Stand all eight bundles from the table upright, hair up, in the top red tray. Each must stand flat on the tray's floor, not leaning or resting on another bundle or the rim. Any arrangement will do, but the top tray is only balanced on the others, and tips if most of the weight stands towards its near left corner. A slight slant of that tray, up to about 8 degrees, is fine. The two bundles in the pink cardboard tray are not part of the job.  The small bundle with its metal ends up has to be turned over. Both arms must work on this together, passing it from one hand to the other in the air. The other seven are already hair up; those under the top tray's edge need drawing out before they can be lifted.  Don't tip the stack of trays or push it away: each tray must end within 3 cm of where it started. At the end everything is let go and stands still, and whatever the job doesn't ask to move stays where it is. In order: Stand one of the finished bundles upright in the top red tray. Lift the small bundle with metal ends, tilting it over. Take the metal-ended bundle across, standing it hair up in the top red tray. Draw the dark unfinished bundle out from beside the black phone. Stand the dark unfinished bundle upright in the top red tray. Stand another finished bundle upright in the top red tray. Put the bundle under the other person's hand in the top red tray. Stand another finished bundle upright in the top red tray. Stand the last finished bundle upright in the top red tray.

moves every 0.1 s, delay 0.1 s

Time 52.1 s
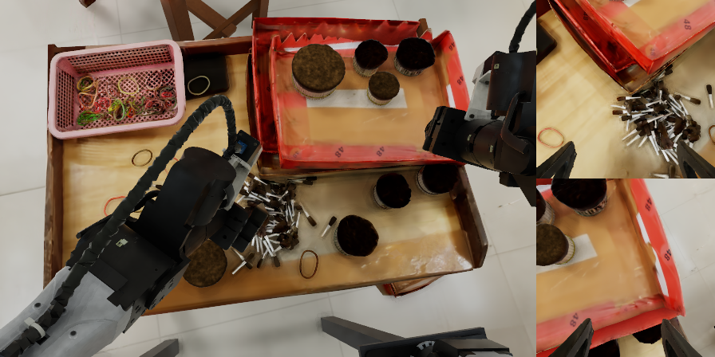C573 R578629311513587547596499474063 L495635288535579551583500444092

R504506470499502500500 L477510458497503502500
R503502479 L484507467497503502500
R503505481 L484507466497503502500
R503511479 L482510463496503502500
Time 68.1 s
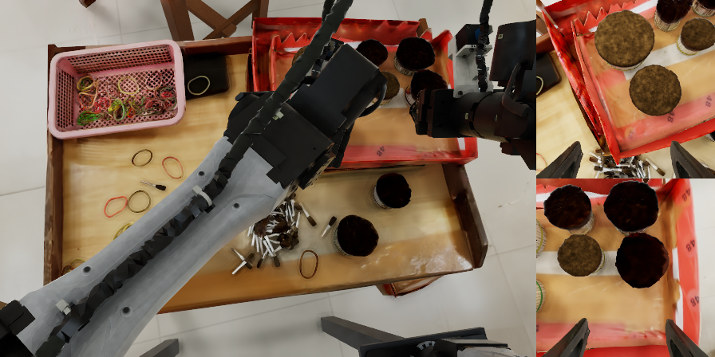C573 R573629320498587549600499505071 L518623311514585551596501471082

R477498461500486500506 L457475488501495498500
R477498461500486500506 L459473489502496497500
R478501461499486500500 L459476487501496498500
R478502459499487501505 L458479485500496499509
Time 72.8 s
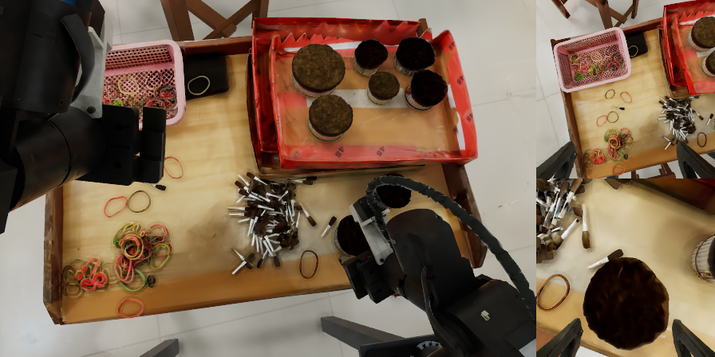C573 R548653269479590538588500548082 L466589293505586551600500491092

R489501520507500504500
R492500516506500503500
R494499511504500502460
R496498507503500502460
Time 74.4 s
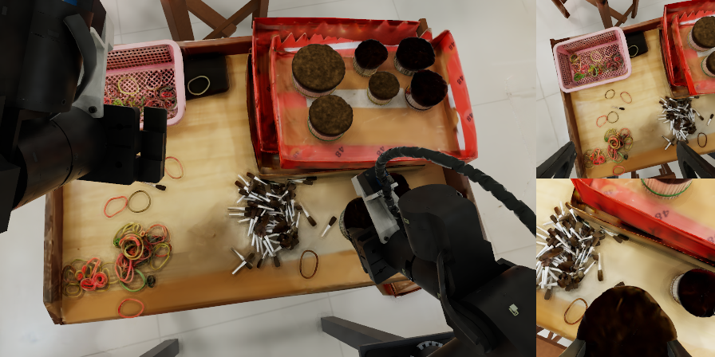C573 R544637276475586545588500548052 L466590293505586551600500491092

R502489496
R501490499
R500491500
R500490501
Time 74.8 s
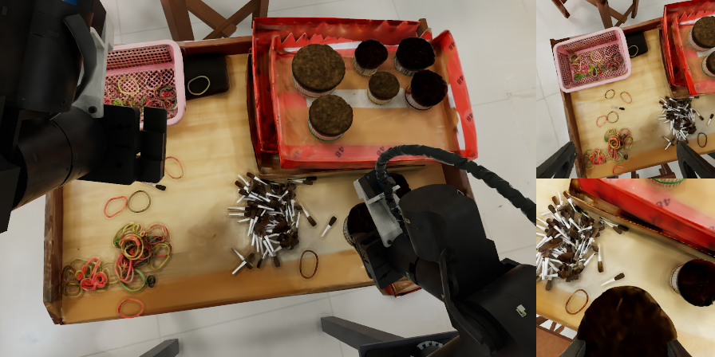C573 R545637274477588542588500548052 L466590293505586551600500491092

R499490502
R499490502
R498491502
R499495501
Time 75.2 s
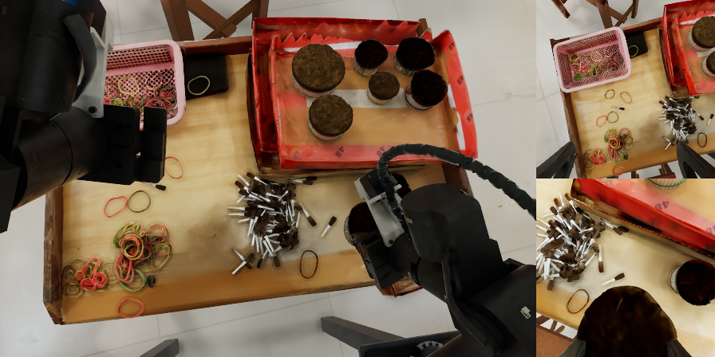C573 R545635274477587543588500548052 L466590293505586551600500491092

hold
hold
hold
hold
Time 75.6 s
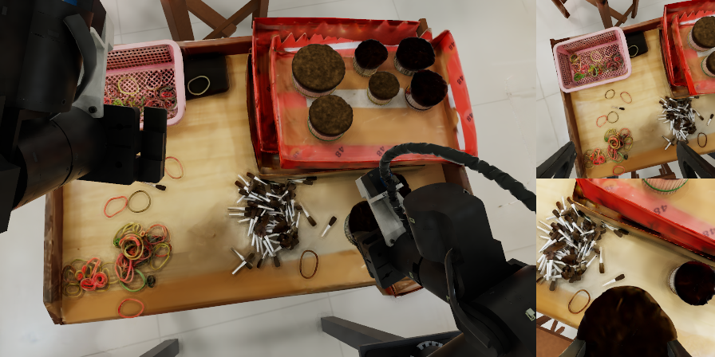C573 R545635275477587543588500548052 L466590293505586551600500491092

hold
R511486516500505500490
R521471531500509500490
R527468540500511500490
R524475536500508500490
R522488527497506499490
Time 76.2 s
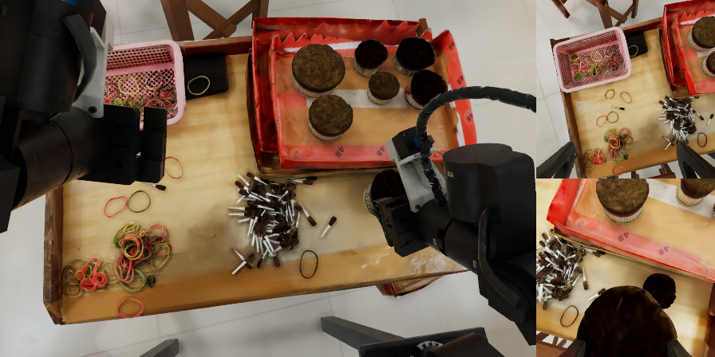C573 R552625286482586548593499536052 L466590293505586551600500491092

R513495515497503500490
R514498520498504500490
R517502524498505501490
R523503533498508500490
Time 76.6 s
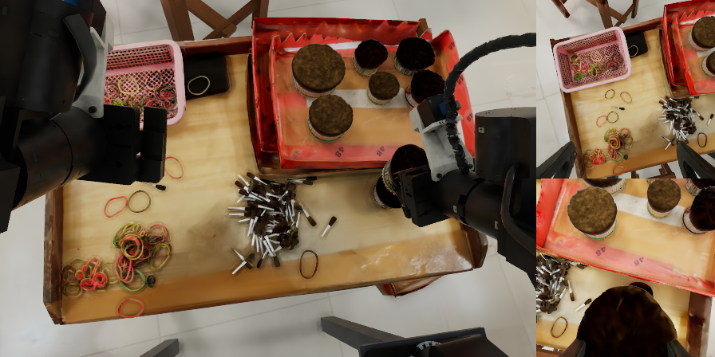C573 R558622293487587548596499529052 L466590293505586551600500491092

R516502527499506501490
R514500530501505501490
R517500533502506501490
R523500540502509501490
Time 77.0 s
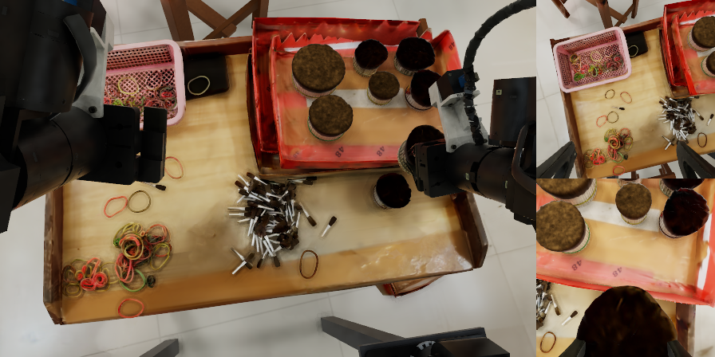C573 R565623301491588546598499520052 L466590293505586551600500491092

R517502531502507501490
R517504531502507501490
R519507532502508501490
R523510538502511501490
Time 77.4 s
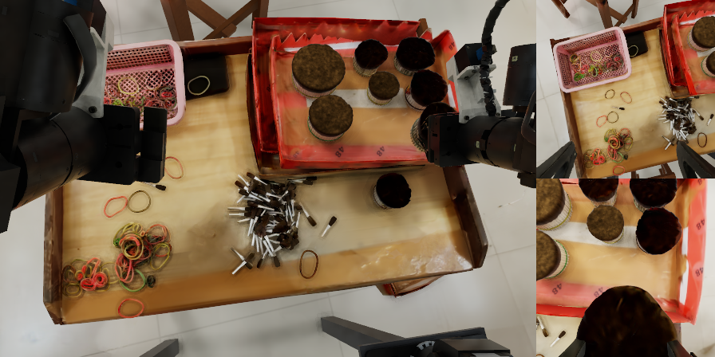C573 R570623310495588547599499512052 L466590293505586551600500491092

R518520529502508500490
R510526518502505500490
R505528509502503500490
R504530504
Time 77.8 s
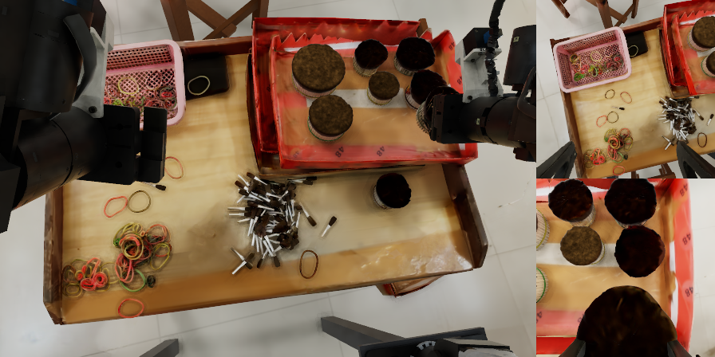C573 R575628318497587549600500506052 L466590293505586551600500491092

R504527503
R504523503
R504520503
R504520501
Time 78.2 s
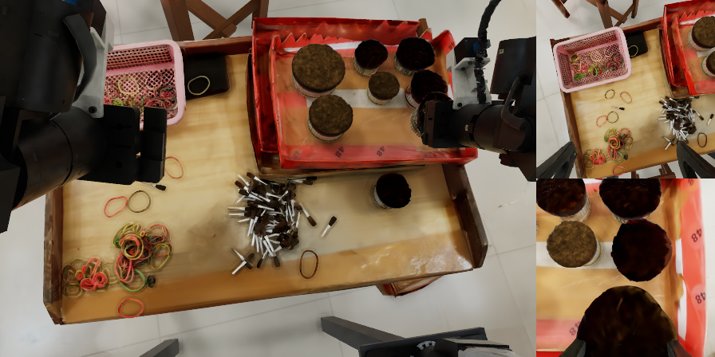C573 R575633319497587549600500506052 L466590293505586551600500491092

R504521500
R504521499
R504521498
R503519498
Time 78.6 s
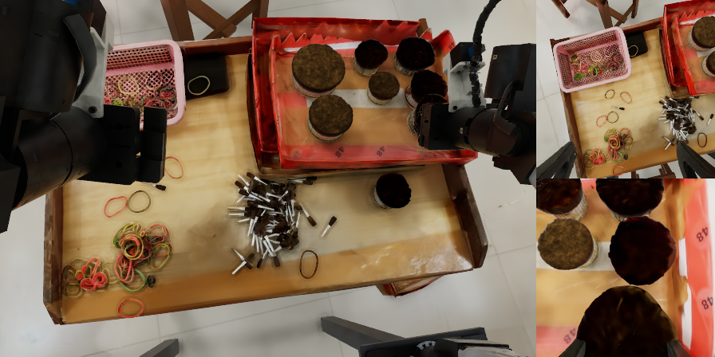C573 R575636320497587550600500506052 L466590293505586551600500491092

R503516498
R503514498
R503513498
R503513497
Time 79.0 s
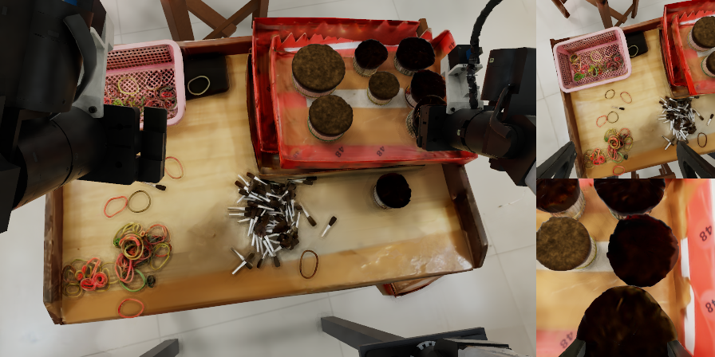C573 R575637320497586551600500505052 L466590293505586551600500491092

R503513496
R503513496
R503511496
R502506498
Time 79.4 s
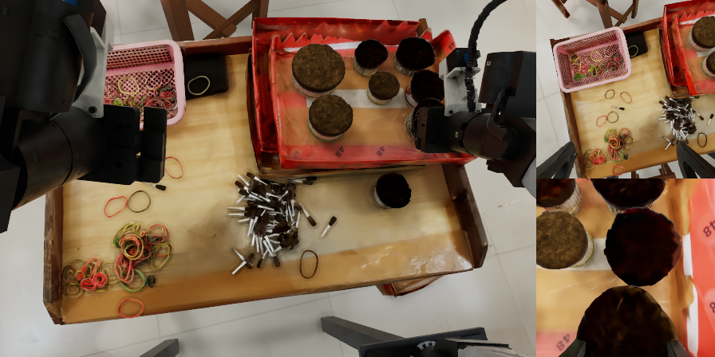C573 R575640319498587549600500505052 L466590293505586551600500491092

R501502500
hold
hold
hold
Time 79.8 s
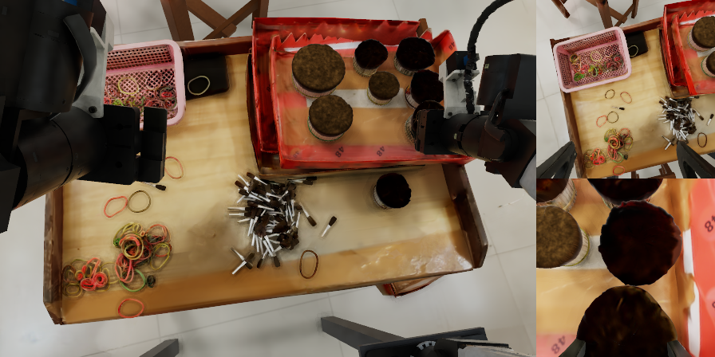C573 R575640319498587549600500504052 L466590293505586551600500491092

hold
R500500499499500500517
R500500499500500500517
R500500499499500500515
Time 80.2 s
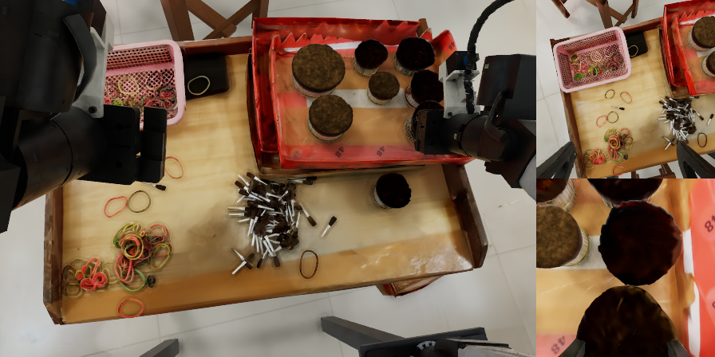C573 R575640319498587549600500504059 L466590293505586551600500491092

hold
hold
hold
R500482497
R500463494
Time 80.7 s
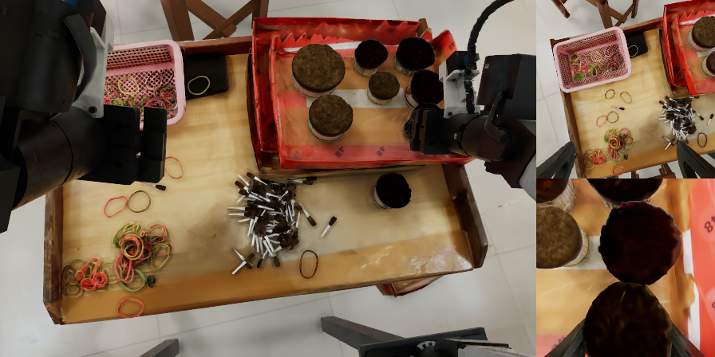C573 R575640319498587549600500504067 L466590293505586551600500491092

R496455484500498500500
R491452473502497500500
R486473460501495500509
R481493455499494500509
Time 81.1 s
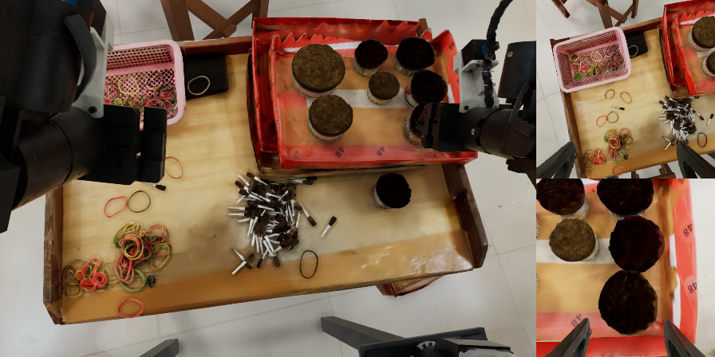C573 R575629316498586551600500504069 L466590293505586551600500491092

R480511455497493500505
R480519457496494500500
R483517463499495500500
R484514467501496500500
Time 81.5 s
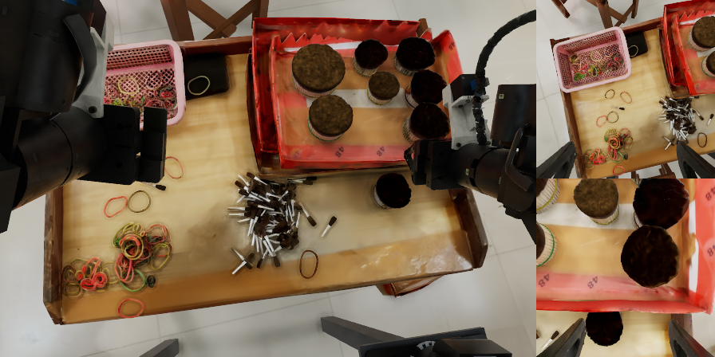C573 R570632302495588548600500510075 L466590293505586551600500491092

R489507479502497500500
R491505487503498500500
R492506491503499500500
R492509489
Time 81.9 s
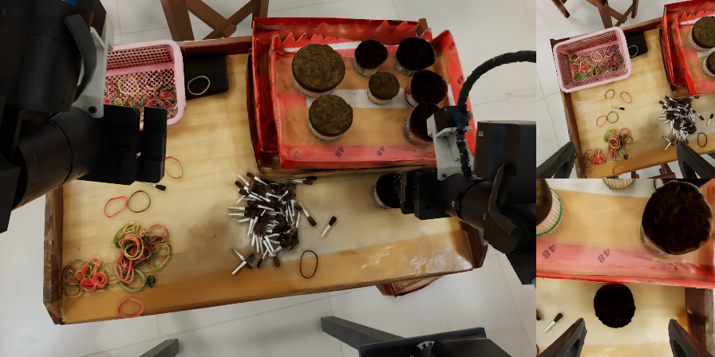C573 R567636294494588547599500513075 L466590293505586551600500491092

R493507490503499500500
R494503494504499500500
R495502496504499500500
R495501497503499501500
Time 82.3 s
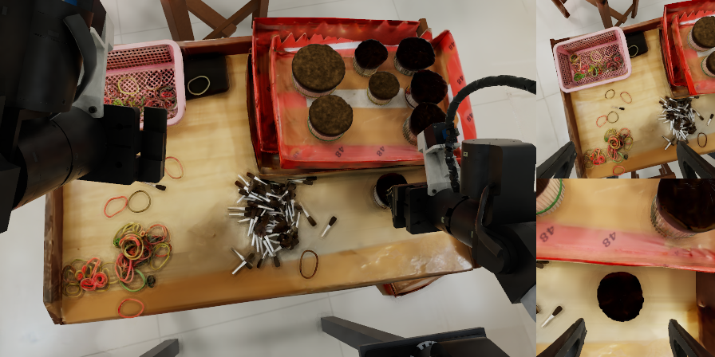C573 R565639290494589546599500514075 L466590293505586551600500491092

R495502496503499501500
R495502495503499500500
R494502496503499500500
R496499499503499500500
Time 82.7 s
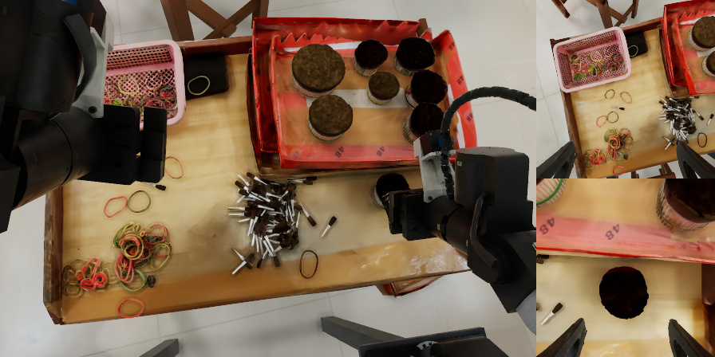C573 R564641288493588546599500514075 L466590293505586551600500491092

R498498501503499500500
R498497501
R498497501
R498497501
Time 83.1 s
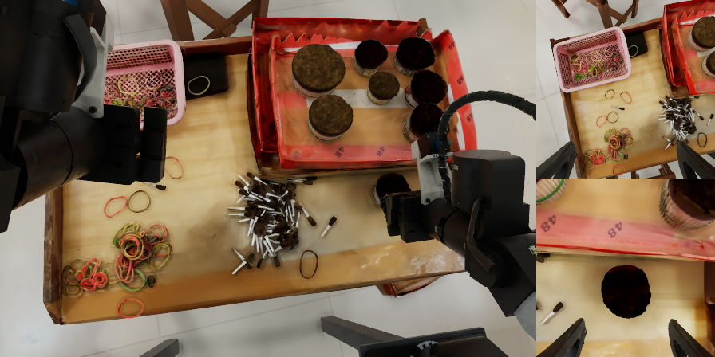C573 R564641288493588547599500514075 L466590293505586551600500491092

R499498501
hold
hold
hold
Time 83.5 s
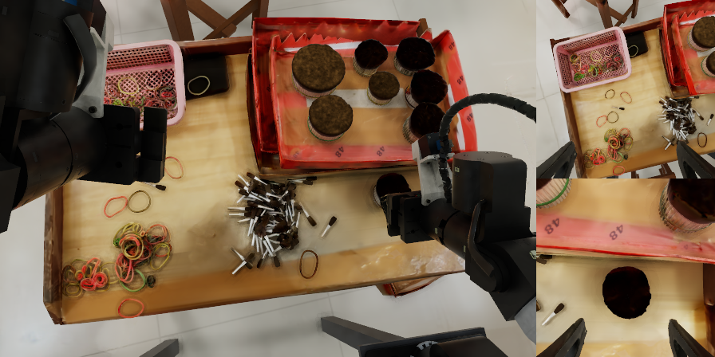C573 R564641288493587548599500515075 L466590293505586551600500491092

hold
R499513506
R498526512
R498534516
R497531519
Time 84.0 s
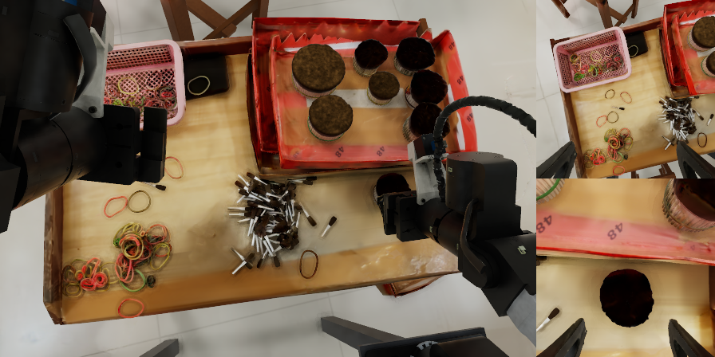C573 R563646289493588547599500515075 L466590293505586551600500491092

R497519521504500501500
R497512521505500501500
R498507515504500501500
R499506511
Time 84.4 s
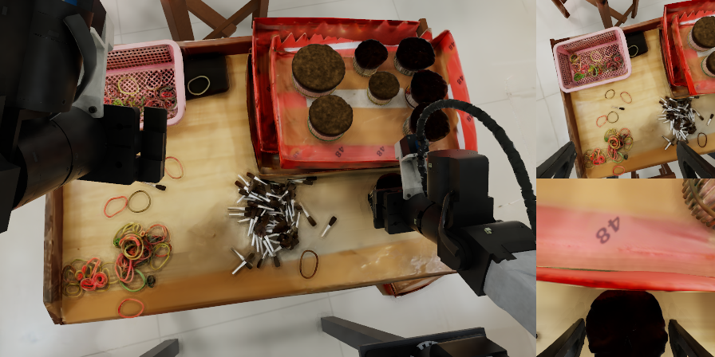C573 R563654293493588547599500515075 L466590293505586551600500491092

R499504506501500501460
R500503503500500500460
R500503501499500500460
R500503500499500500460
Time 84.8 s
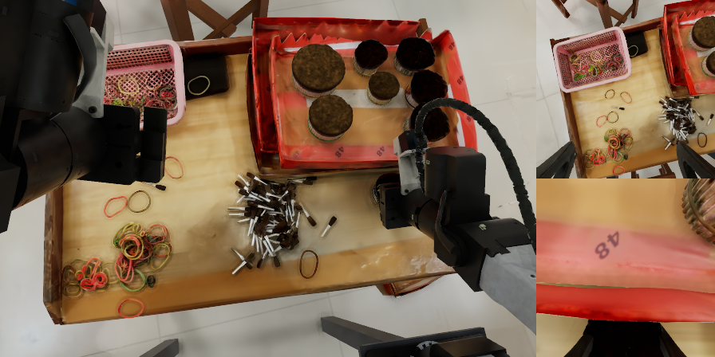C573 R563654295493587549599500515046 L466590293505586551600500491092

R500503500499500500460
R500503500499500500460
R500491499
R500479498
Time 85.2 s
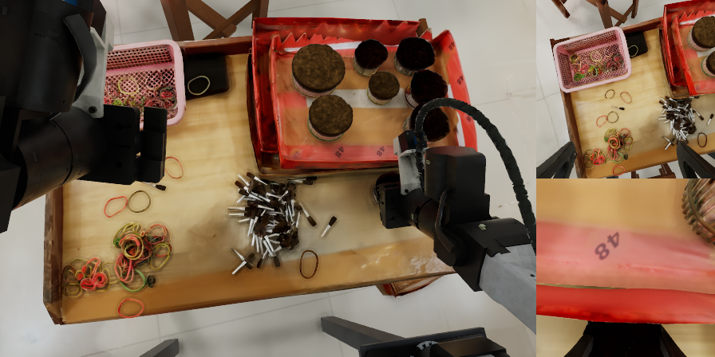C573 R562654295493587549599500515046 L466590293505586551600500491092

R500461498
R500445500
R500437501
R500440495
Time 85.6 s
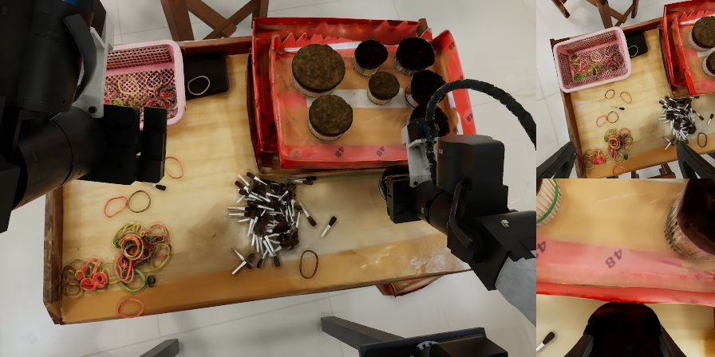C573 R562643297493586551599500515046 L466590293505586551600500491092

R501456490495500500490
R502469487495500500490
R502481487495500500490
R501485490496500500490
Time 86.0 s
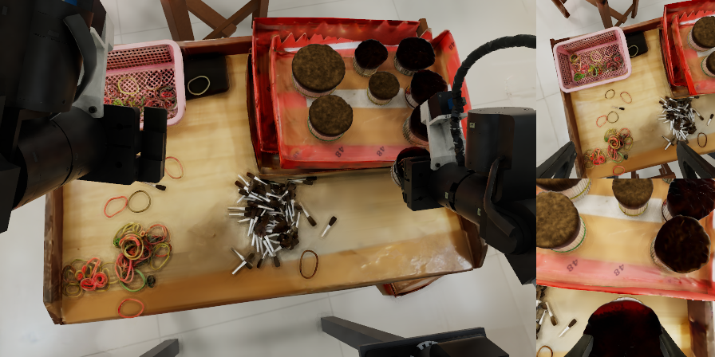C573 R562629297493586550599500515046 L466590293505586551600500491092

R500487494
R500487497
R500490498
R500490499
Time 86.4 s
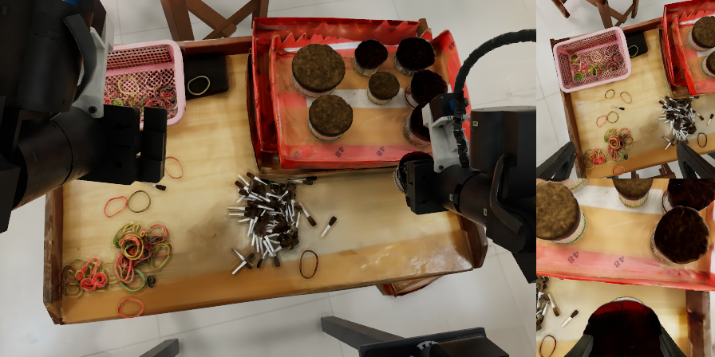C573 R563628295493588547599500515046 L466590293505586551600500491092

R500489501
R500489501
R500489501
R500493501
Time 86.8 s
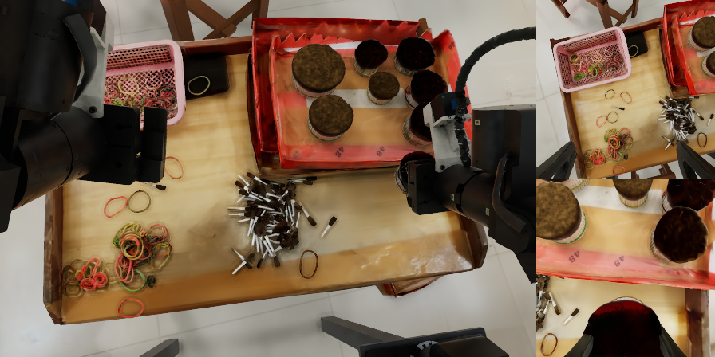C573 R563627295493588547599500515046 L466590293505586551600500491092

R500497500
hold
hold
hold
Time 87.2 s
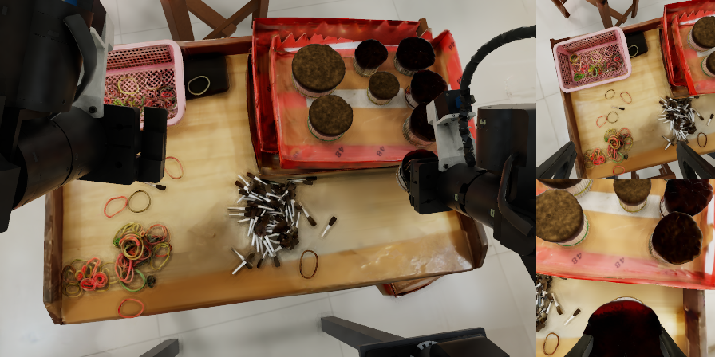C573 R563626295493587548599500515046 L466590293505586551600500491092

hold
R495499515500502500490
R491499529500503500490
R490499537500505500490
R489500542501506500490
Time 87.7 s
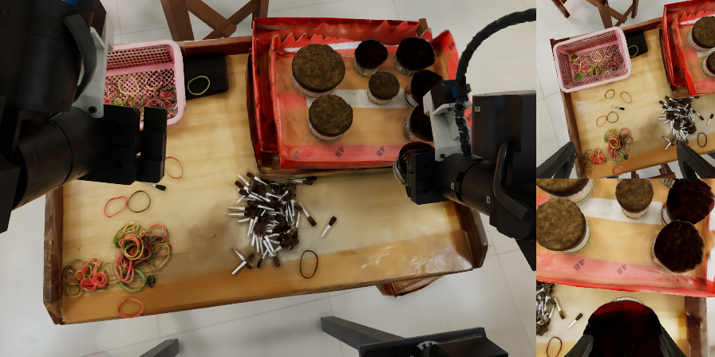C573 R561625299493588547599500514046 L466590293505586551600500491092

R490498544502507500490
R491497542503507500490
R492507541503507499490
R493516537502507499490
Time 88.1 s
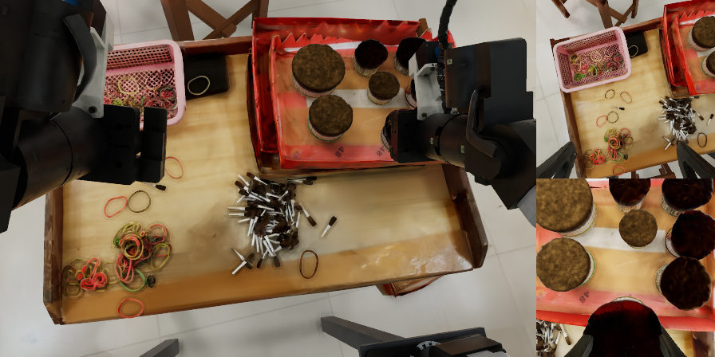C573 R557625312495588547599501510046 L466590293505586551600500491092

R495518529501506499490
R498521519502505499490
R500520511503503500490
R500522508503502500490
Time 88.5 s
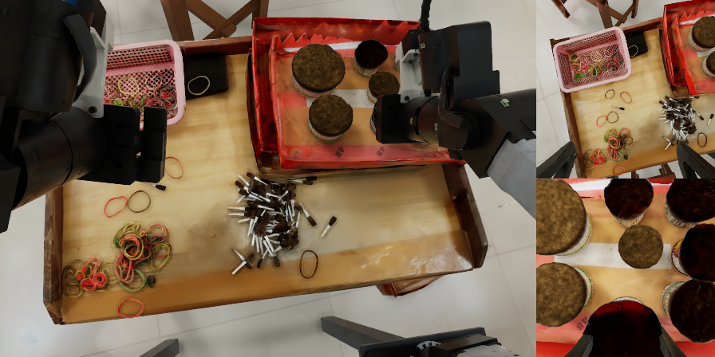C573 R555630319497588547600500506046 L466590293505586551600500491092

R501527503
R501524502
R501521502
R501519502
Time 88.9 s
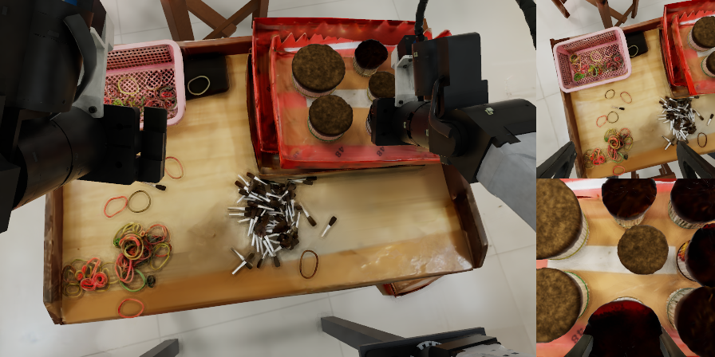C573 R555634320497587549600501506046 L466590293505586551600500491092

R501520500
R502521499
R502521499
R501520499
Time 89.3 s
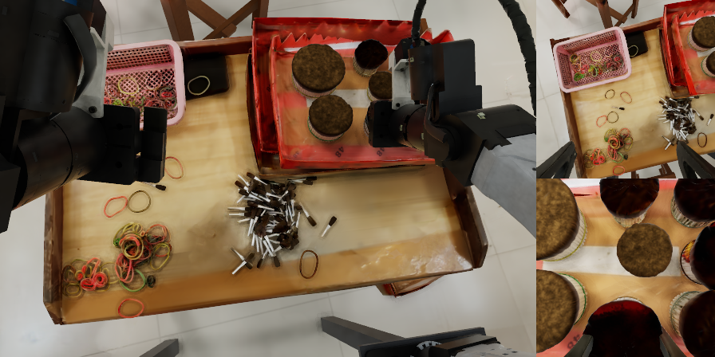C573 R555637320496587550600501506046 L466590293505586551600500491092

R502518499
R502515499
R502512499
R502512498
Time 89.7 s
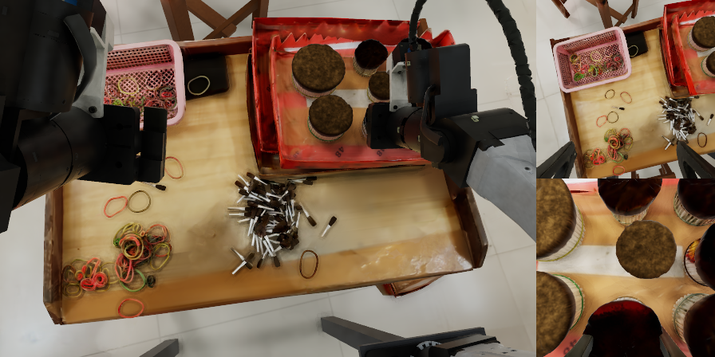C573 R555638321496587550600501506046 L466590293505586551600500491092

R502512497
R502513497498502498490
R502511497
R501507499
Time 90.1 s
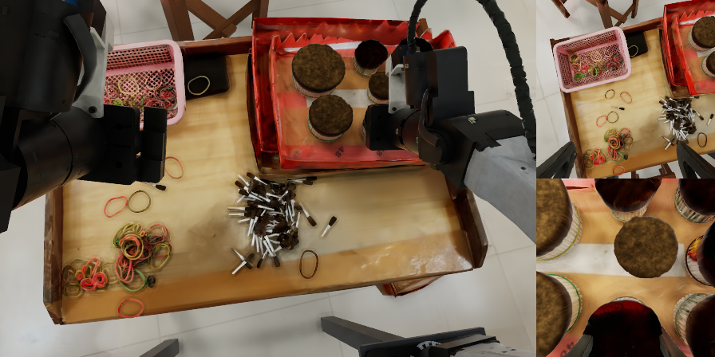C573 R555640320497587549600500505046 L466590293505586551600500491092

hold
hold
hold
hold
